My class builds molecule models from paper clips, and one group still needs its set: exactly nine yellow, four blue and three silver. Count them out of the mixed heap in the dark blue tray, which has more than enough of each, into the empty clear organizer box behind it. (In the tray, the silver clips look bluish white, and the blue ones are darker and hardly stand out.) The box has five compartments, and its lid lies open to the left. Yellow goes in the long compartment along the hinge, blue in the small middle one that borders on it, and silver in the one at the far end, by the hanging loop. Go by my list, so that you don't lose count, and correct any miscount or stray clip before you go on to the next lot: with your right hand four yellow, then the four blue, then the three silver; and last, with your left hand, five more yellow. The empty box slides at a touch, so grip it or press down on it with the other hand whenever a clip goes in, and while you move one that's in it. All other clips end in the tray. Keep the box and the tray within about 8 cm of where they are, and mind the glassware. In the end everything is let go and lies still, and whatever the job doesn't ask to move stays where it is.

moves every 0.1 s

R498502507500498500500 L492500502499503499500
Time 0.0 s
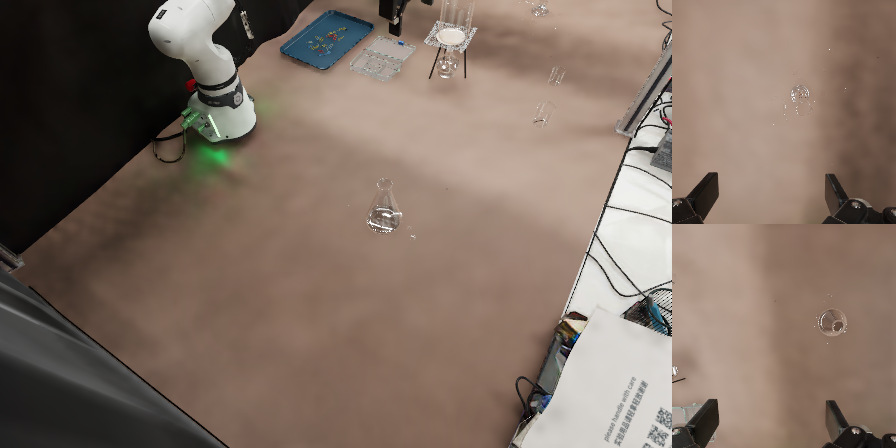C556 R524610432503599512437511423088e420554486 L665616638496600506446503416088e570556703

R495503514500495500500 L485500503498505498500
R488509538499488500500 L459502505496513495500
R481513560498482500500 L434503508493519492500
R473517579498478499487 L410505509491524491485
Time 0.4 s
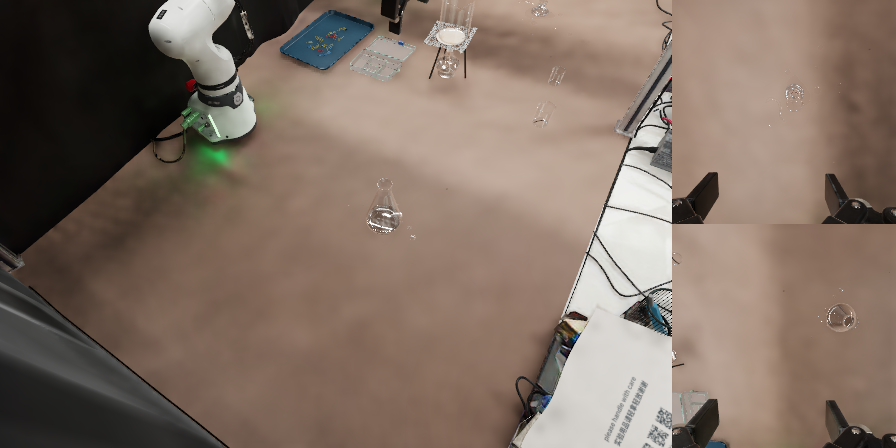C556 R523614442500599513445511417088e417553488 L657618636500600504437503423087e562554707

R467520587496476498487 L395508510489526490485
R462523588496475498477 L390515507488527491476
R461526586495475497489 L393522503487527491490
R462529583495475497480 L398529497487526492480
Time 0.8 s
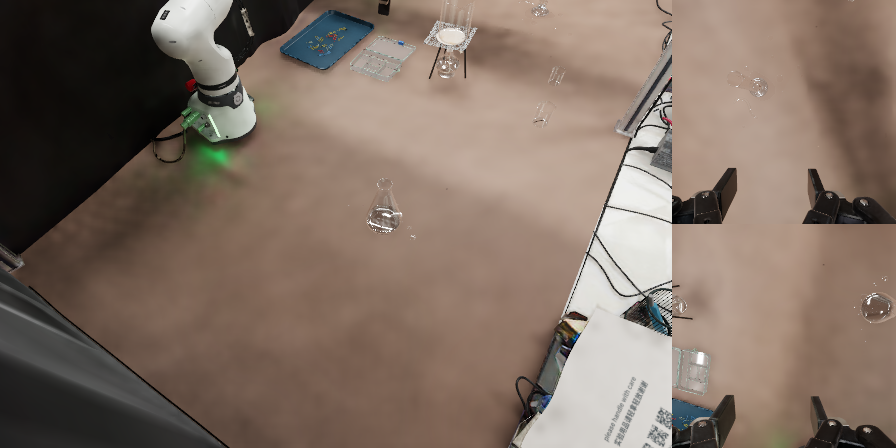C556 R515620469497599512467510406065e403552495 L627621634507599493419502442062e538553723

R464530580496475497489 L404533491486526493489
R466532579496475497480 L409535483486526494480
R469533579497475497489 L413536478485527494490
R471534580498475496481 L417538473485527495480
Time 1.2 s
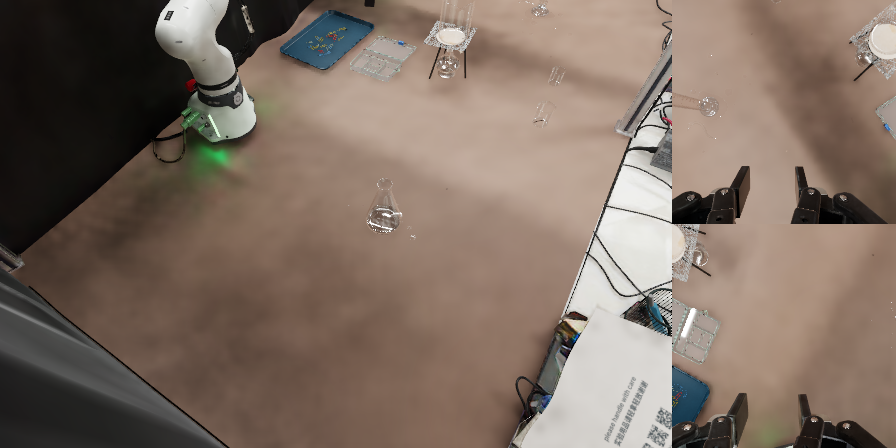C556 R507631493494600506493506400045e392553500 L600632625509597479406501466041e526558738

R473534581499475496490 L420539470485527496489
R474535581500475496481 L424540466485526497480
R475536580501475496489 L428541463485526498489
R476537579501476496485 L432543459485526500490
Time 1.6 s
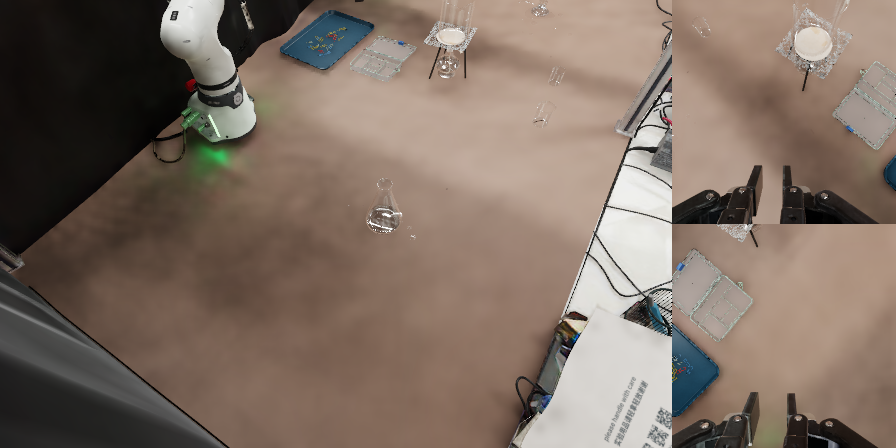C556 R500643518494600503518504402026e387554500 L577645613504593463400501492020e529559744

R477538577501476496494 L435545455486527501500
R479540576501476497495 L440550449487527502500
R481542576501475497500 L443555444488527503500
R484546576501475498500 L447560440489526504500
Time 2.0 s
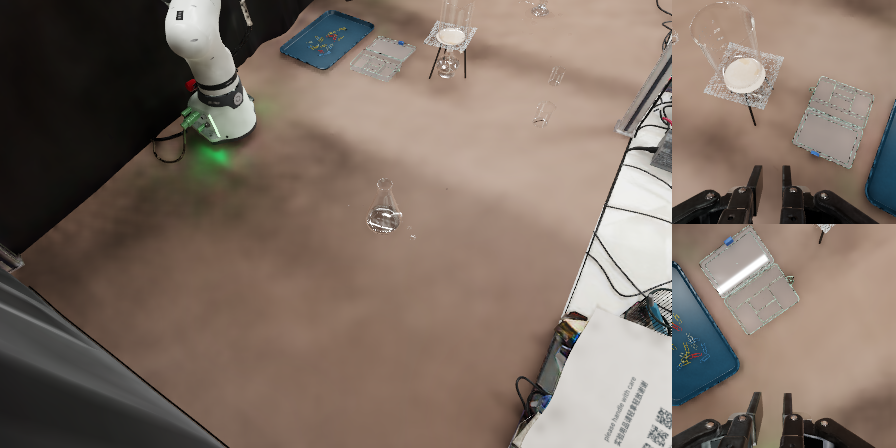C556 R494655541498600500542501409020e387554501 L557658599490586449402500520020e540555735

R487549577501475499500 L451563437490526504500
R489553577502476500500 L460559440492523503500
R494539555502483501500 L472546446493518501500e502504404
R495541553502483501500 L473544441492518501500e487512406
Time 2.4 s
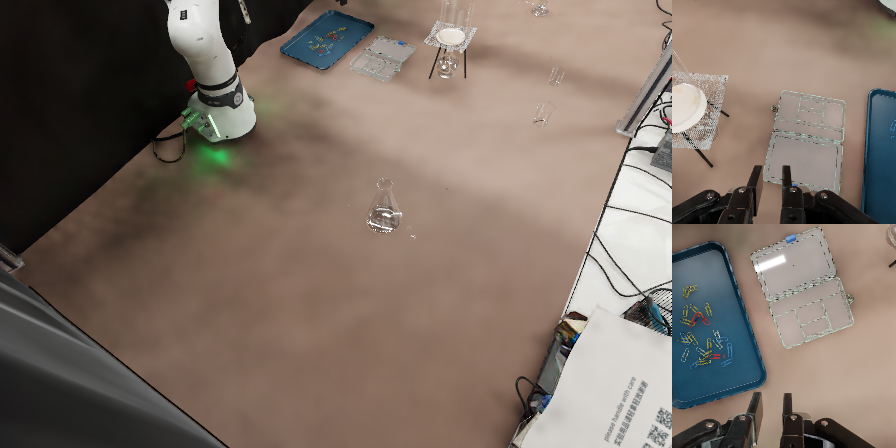C556 R489669562499600500561501421020e397553503 L545675587474581447409498541020e550553709

R500525534501488501500 L480532451493513500500
R500532543500484500500 L477540446494512501500
R499541553500480499500 L472548442494511502500
R498554564500478499500 L470559438495508502500
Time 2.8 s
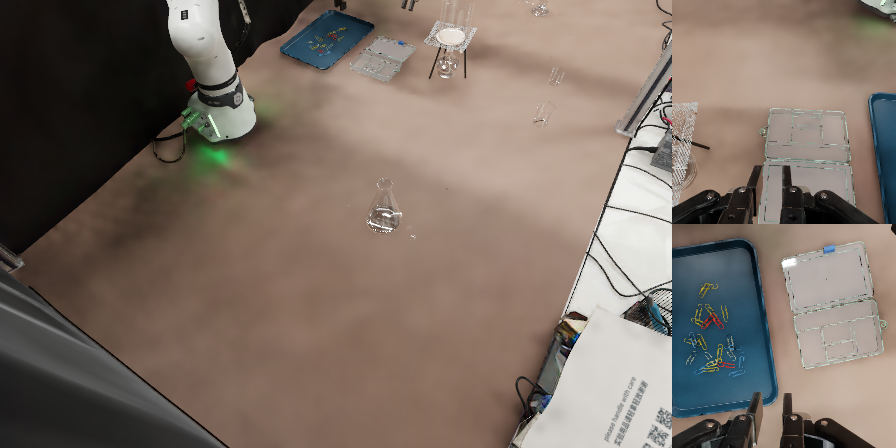C556 R488680573501600499574499432020e409553507 L538686573466577446415499553020e546558688

R496565570501479500500 L471569436497505501500
R498572567501485502500 L478569445
R500576563502490503500 L484564454
R502571550502496503500 L491545468
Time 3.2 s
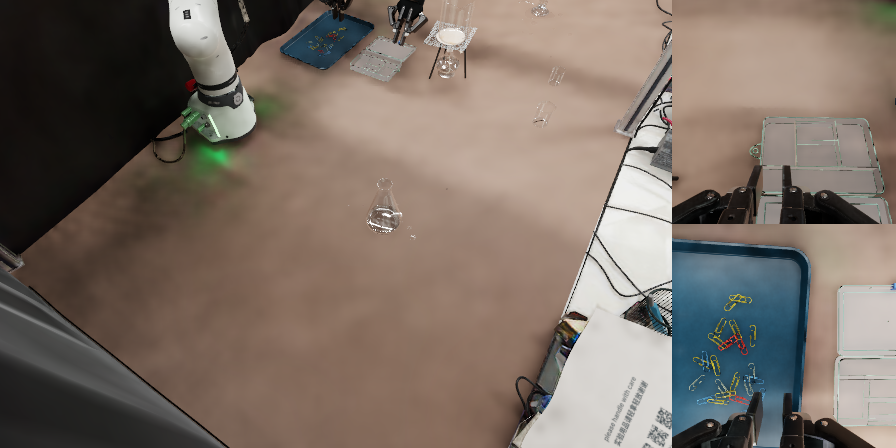C556 R485699590502600499584498446020e432559514 L532707561464577448417498555020e542569667

R505564537501499503500 L496525478
R506544523 L497507486
R507526515 L498496490497500501500
R507509510 L498492493497500501500
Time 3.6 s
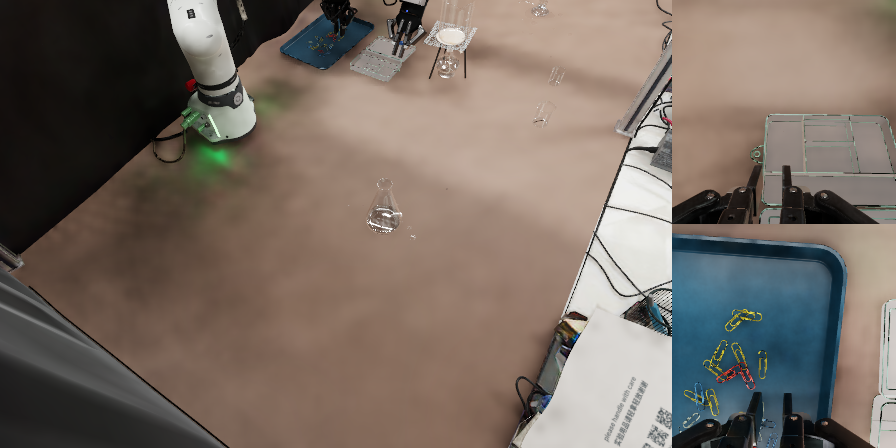C556 R485715596497600500585502447020e447568520 L531712557464577448417499555020e541575661

R506499507500501497500 L498493495
R504496505500501497500 L498494496
R503496504500501497500 L498494496
R503496503500501497500 L499494497
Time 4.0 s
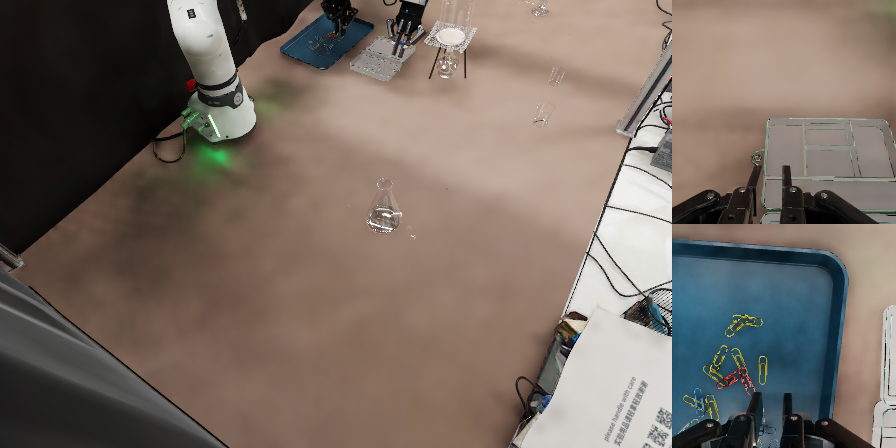C556 R485715597498600500585502448020e448569520 L531712556464577447416499555020e541575661

R503497502500501497500 L499495498
R503497501 L500496499
R502497500 L501497500
R502497499 L501498501
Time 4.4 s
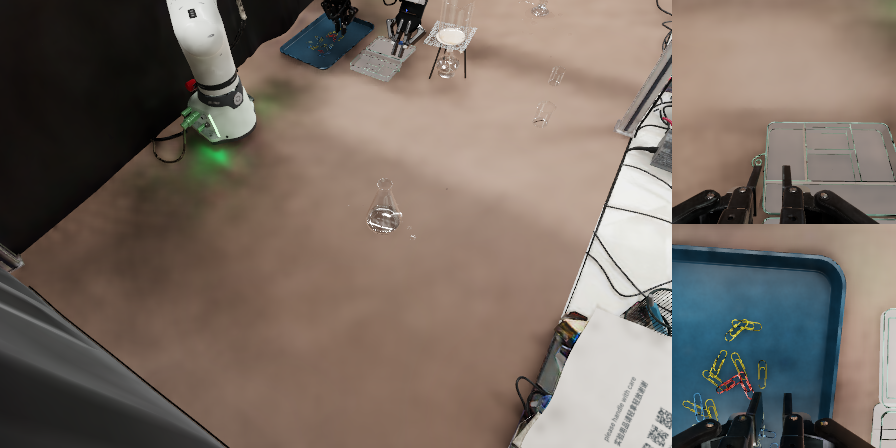C556 R486715598500600500585501447020e448569521 L531711556464576446417499555020e541575661

R501497499 L501498501
R501497498 L500498502
R500497498 L500498502
R500498498 L500499502
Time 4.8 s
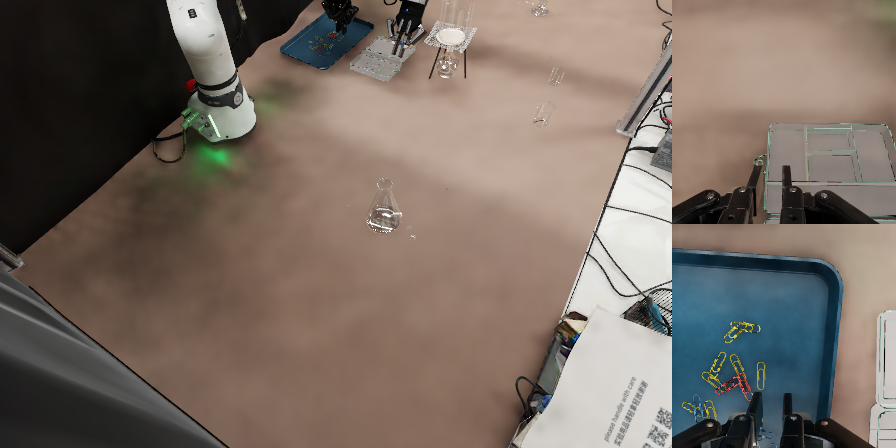C556 R486714598500600500585500447020e447568521 L531711555464576446417500555020e541574661

R499499498 L500500502
R498500498 L500500503
R498501498 L500501503
R498501497 L500501503
R498501498 L500500502
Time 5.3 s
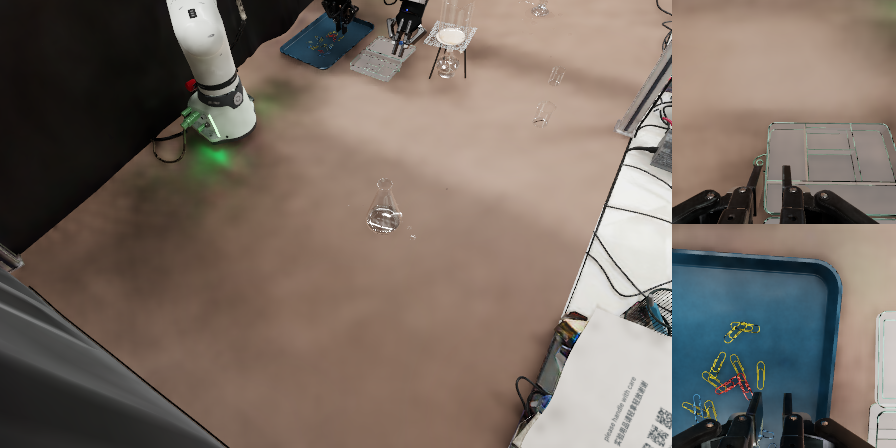C556 R486714598500600500585500447020e447568521 L531711556464576446417499555020e541574661

R498500498
hold
hold
hold
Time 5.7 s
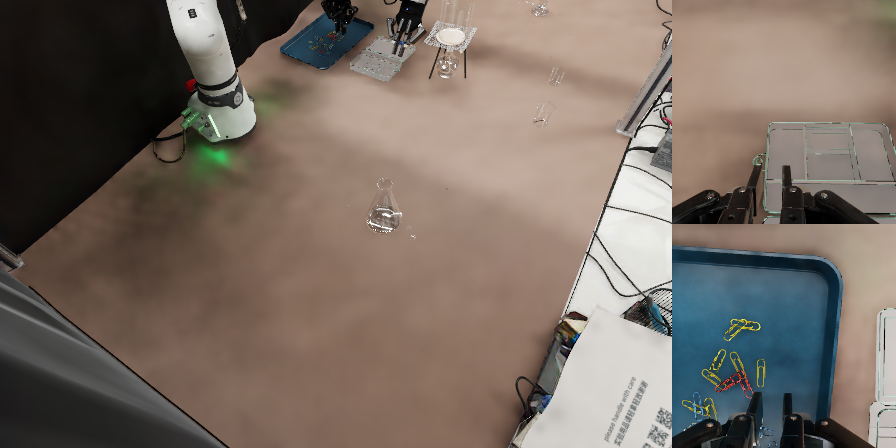C556 R486714597500600500585500447020e447568521 L531711556464576446417499555020e541574661

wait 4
R501501503 L500504500
R501502506 L500508500
R503508515 L504514498
R505515523 L507519496
R507520526 L508520495
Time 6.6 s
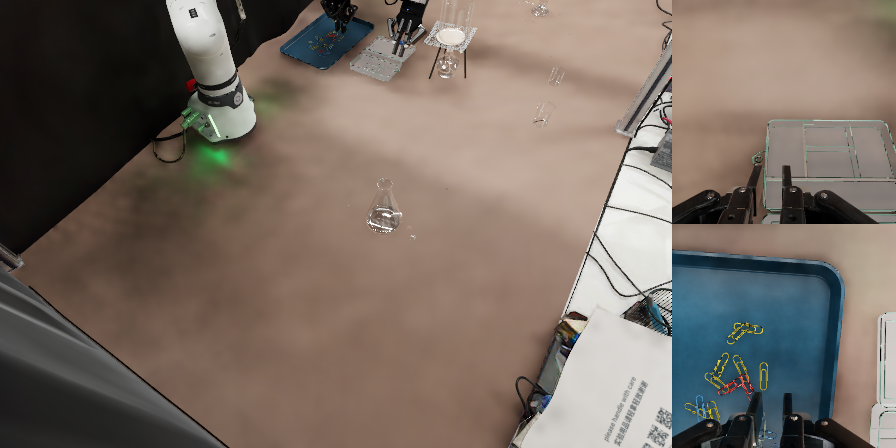C556 R486714599502600500585498447020e447569522 L532712557463575446417499555020e541574661

R507526528 L508519493
R507526523 L505518493
R507524517 L503516492
R506519512 L502518491
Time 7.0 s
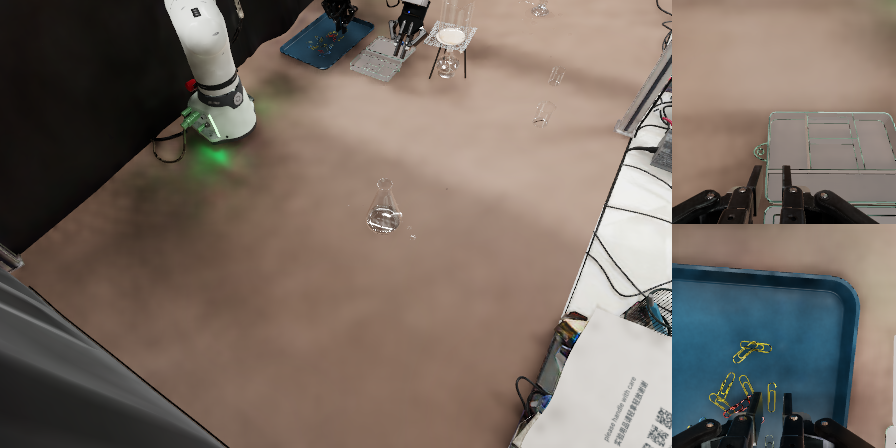C556 R486718604502600500585499447020e449572525 L532714557463576446417499556020e541575660

R506514509 L502520490
R505511508 L503521490
R504510508 L503521489
R504510508 L503518489
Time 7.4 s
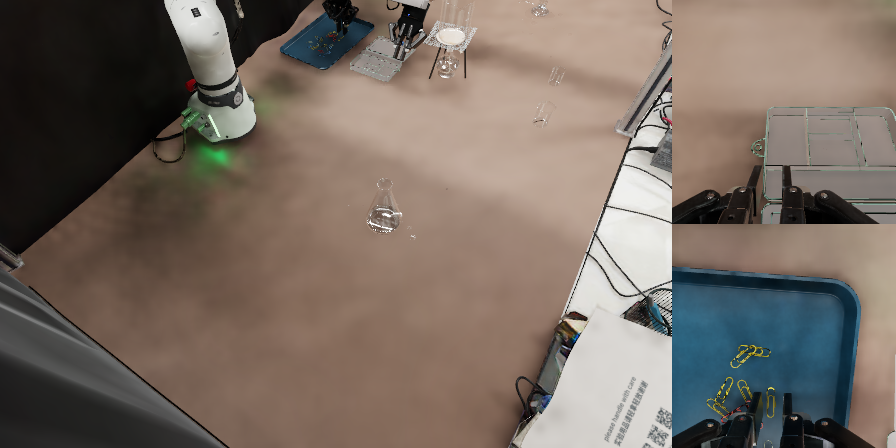C556 R487719604501600500585499447020e450573526 L532716558463576446417499556020e541576659

R503510507 L503515489
R502508505 L503513489
R501505503 L503511489
R501502501 L503511489
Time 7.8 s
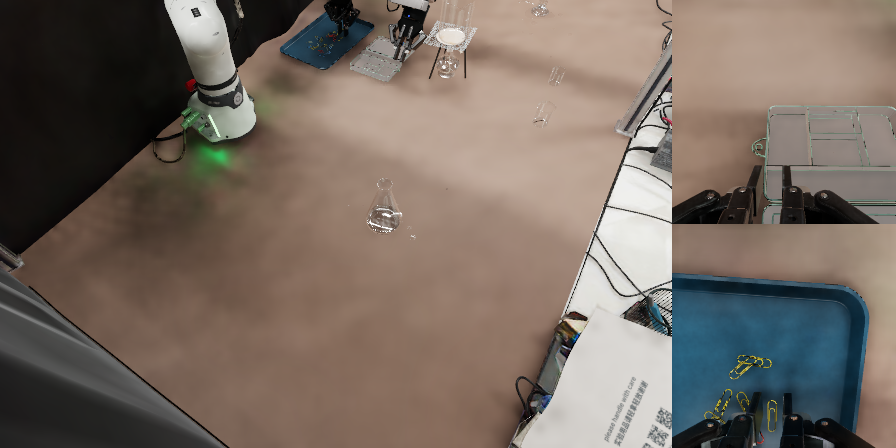C556 R487722606500600500585500447020e453575527 L533717557463576446417499556020e541577658

L503511490
R500497498 L502509493
R499497498 L501506496
R499497498 L500502499
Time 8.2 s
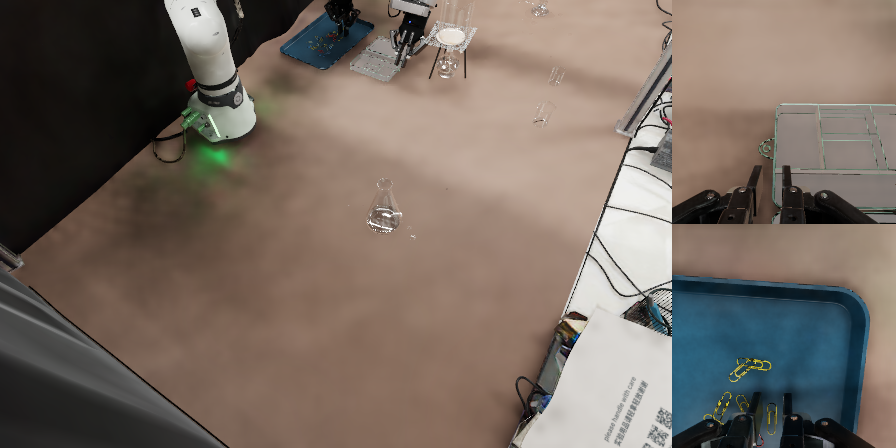C556 R488722606500600500585500447020e453576527 L533720555464576446417499555020e541580656

R499497498 L499498501
R499497498 L499498503
R499497498 L499498503
R500497498 L499498503
R500497498 L499498503
R500497498 L499498503
R499497498 L500498503
R499498498 L500498503
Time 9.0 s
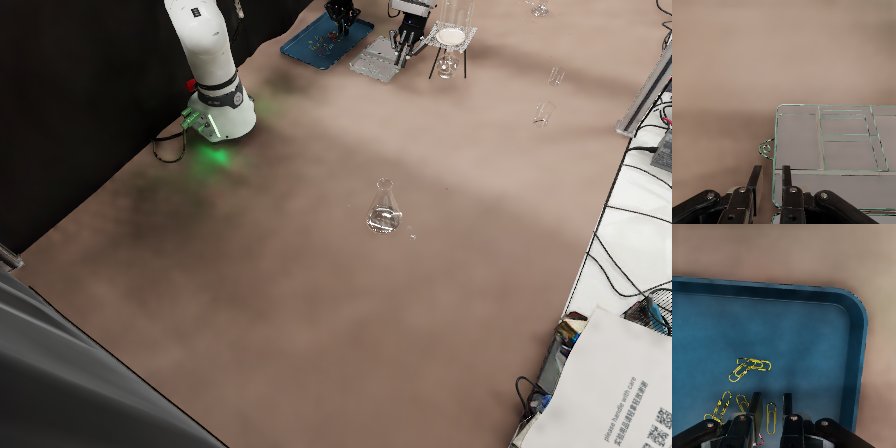C556 R488721606500600500585500447020e453575527 L533720554463576446417499555020e541580656

R498499498 L500498502
R498500498 L500498502
R498500498 L500498502
L500498502
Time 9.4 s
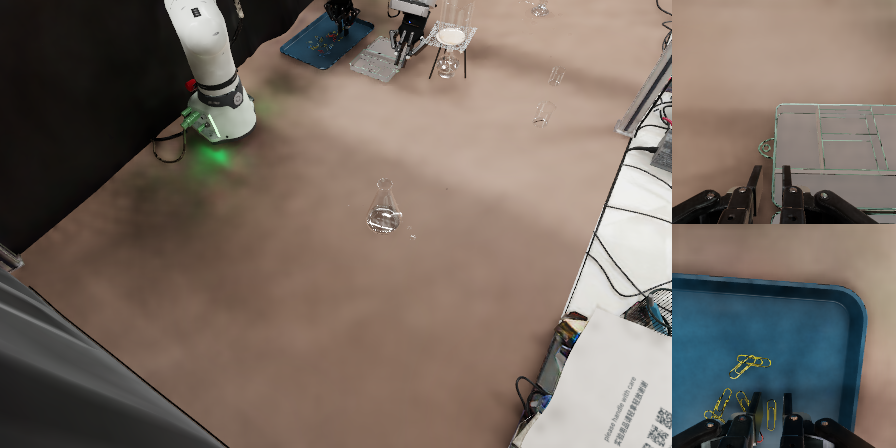C556 R487721606500600500585500447020e452575527 L533720555464576446417500555020e541580656

L500498502
L500498502
L500498502
L500498501
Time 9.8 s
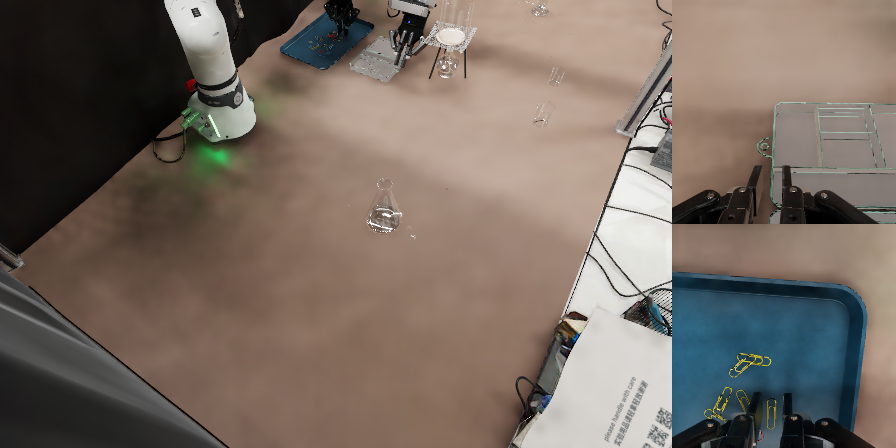C556 R487721606500600500585500447020e452575527 L533720555464576446417499555020e541580656

L501497500
L501498500
hold
hold
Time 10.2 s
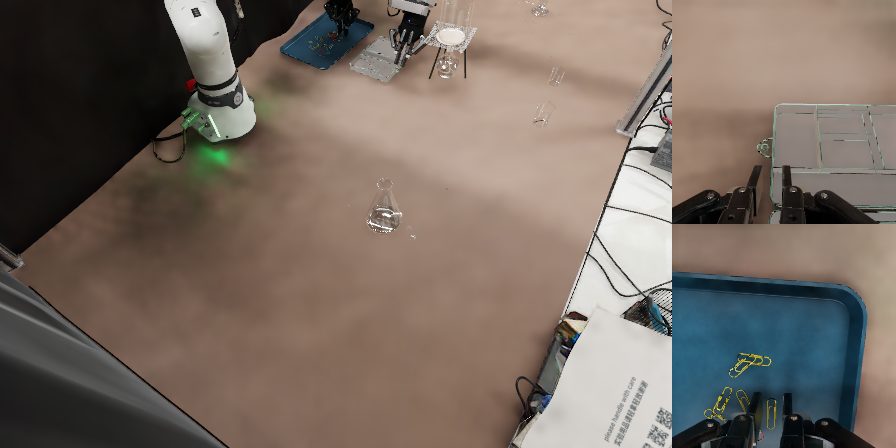C556 R487721606500600500585500447020e452575527 L533719555464576446417499555020e541580656

hold
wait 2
R500503501 L500501499500500500480
R500505500500501500500 L500501499500500500480
R500506500 L500501499500500500482
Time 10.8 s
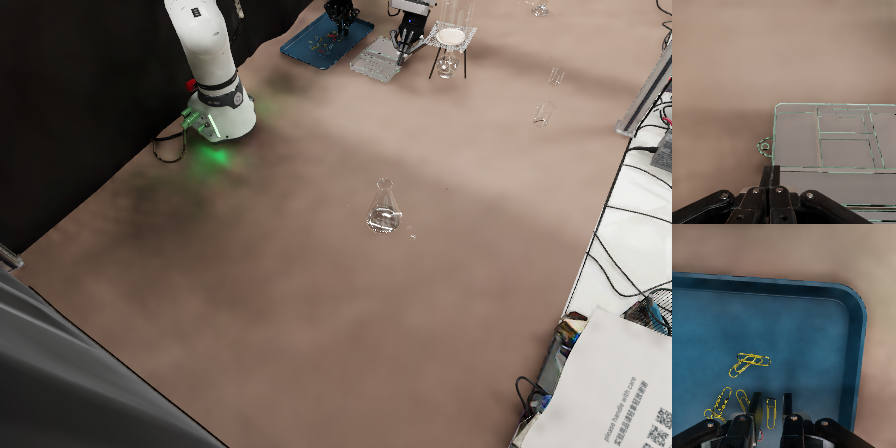C556 R487721605500600500584500446020e452575527 L533719555464576446417499555002e541579656

R500507501
R500506502
R500506503
R500505503
R500505503
R500505503
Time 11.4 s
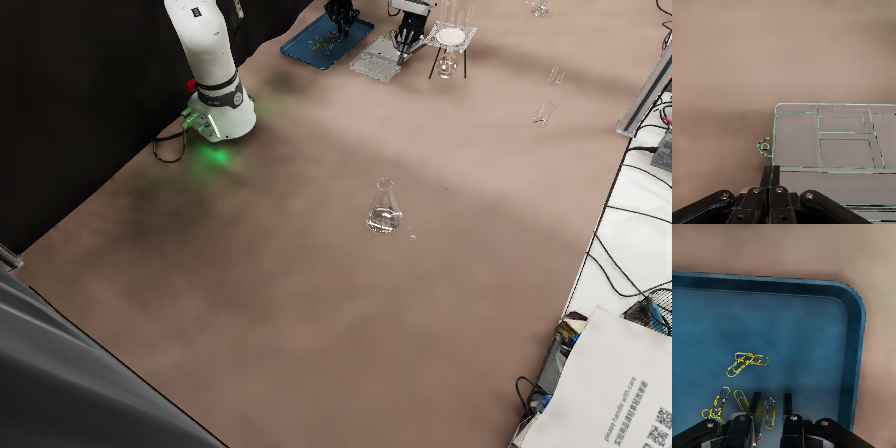C556 R487721605500600499584499446020e452575527 L533719555464576446417499555002e541579656

R500505502
R500505502
R501504502
R501503502
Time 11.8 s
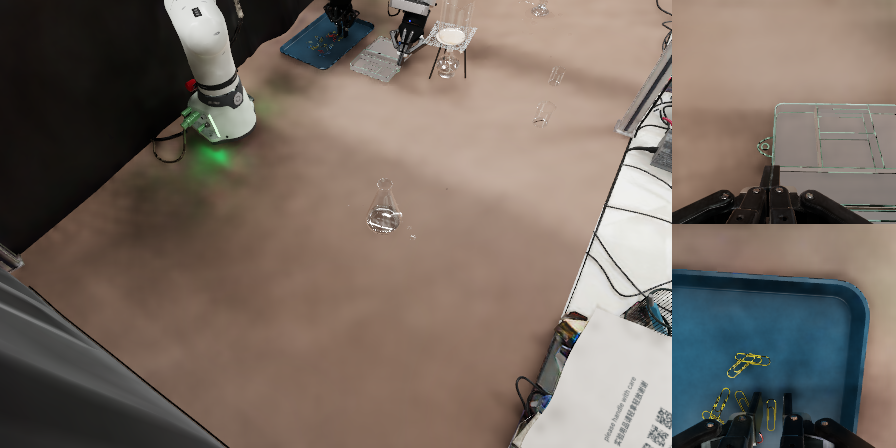C556 R487722605500600500584499446020e452575528 L533719555464576446417499555002e541579656

R501502502
R502500502
R502499502
R502499502
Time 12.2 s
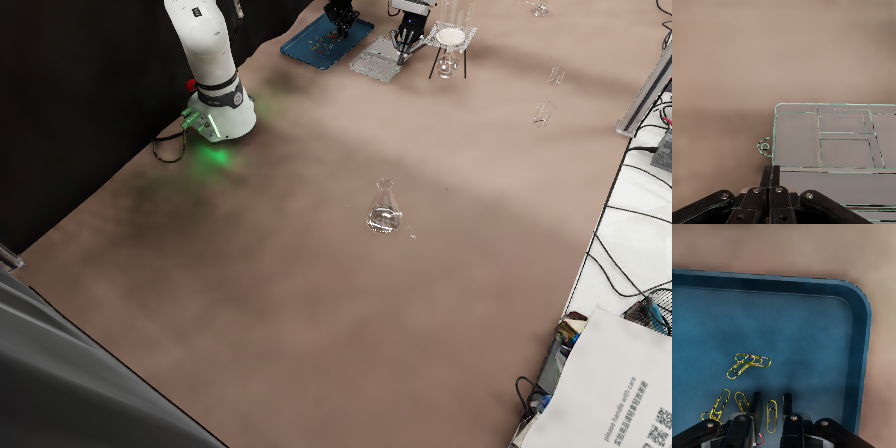C556 R487723605500600500584500446020e453576528 L533719555464576446417499555002e541579656

R502499501
hold
hold
R500502499
R499503499
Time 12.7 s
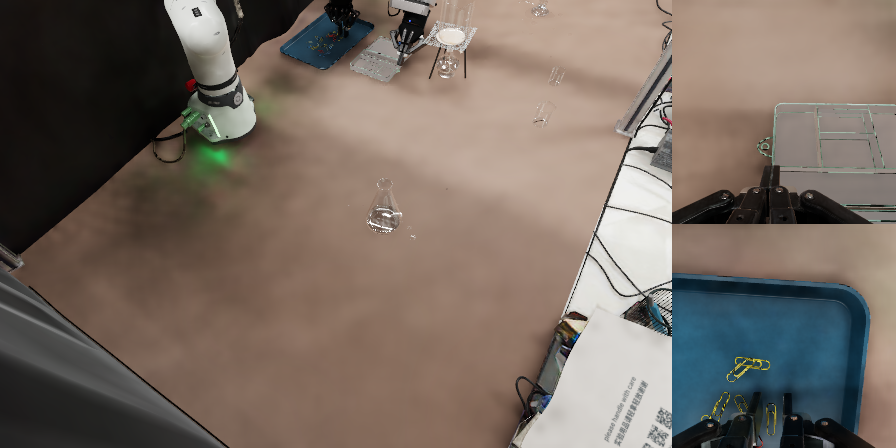C556 R487723606500600500584500446020e453576528 L533719555464576446417499555002e541579656

R500503499
hold
hold
hold
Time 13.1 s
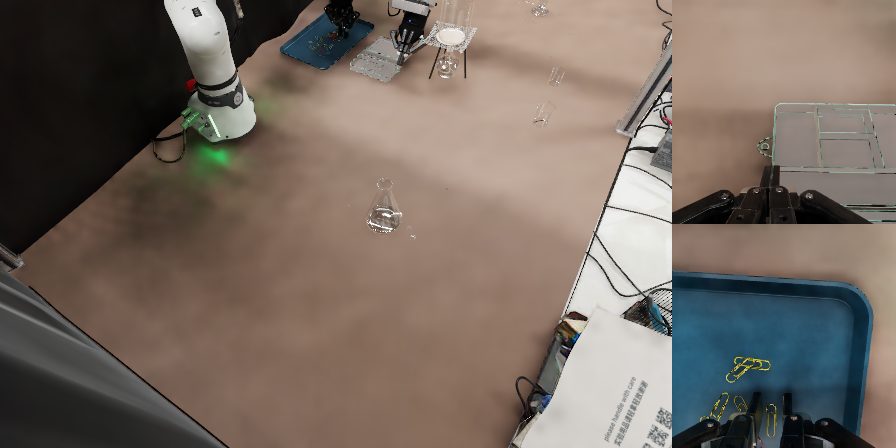C556 R487724606500600500584500446020e453576528 L533719555464576446417499555002e541579656

R500500499
R500501499
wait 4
R499502500
R499503500
R499502500
R499502500
R499502500
R499502500
R499502500
R499502500
R499502500
R499502500
R499502500
R499502500
R499502500
R499502500
R499502500
R499503500
R499504500
R499504500
R499504500
R499504500
R499504500
R499504500
R499504500
R499504500
R499504500
R499504500
R499504500
R499504500
R499504500
R499504500
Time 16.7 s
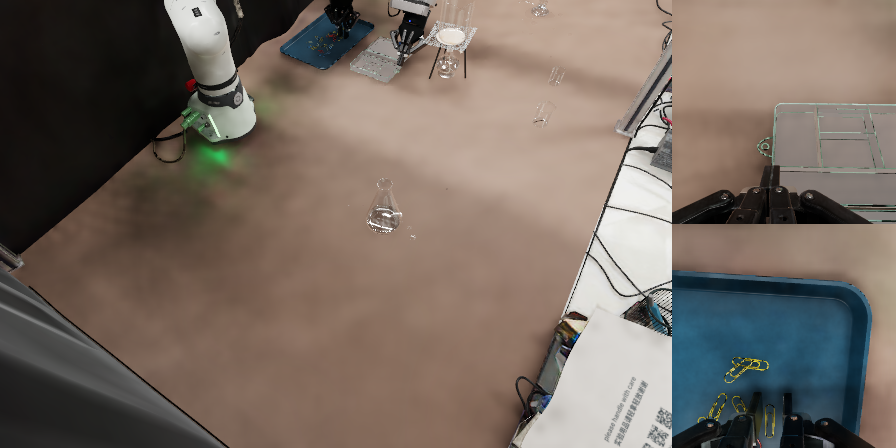C556 R488724606501600500584499446020e453577528 L533720555464576446417500555002e541580656

R499504500500500501487
R499503500500500501487
R499503500500500501487
R498503501
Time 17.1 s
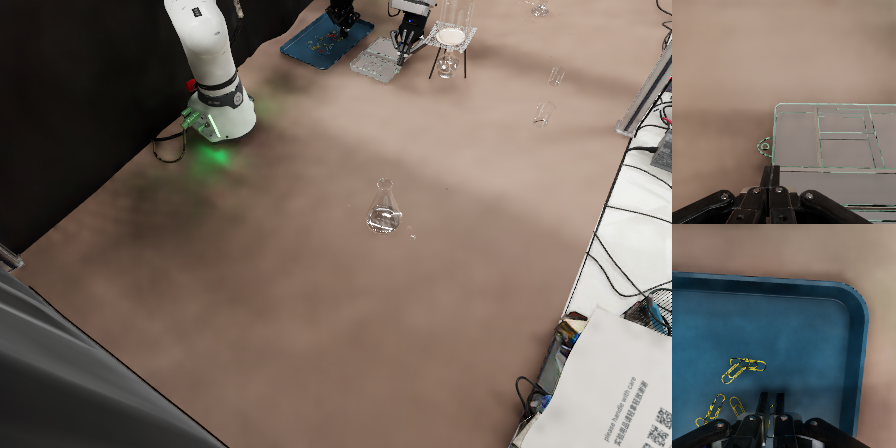C556 R488724605501600499584499446008e454577528 L533720555464576446417500555002e541580656

R498503501
R498503501
R498500501
R498497501
R498491501
R498485501
R499480499500495501500
R501476497500489501500
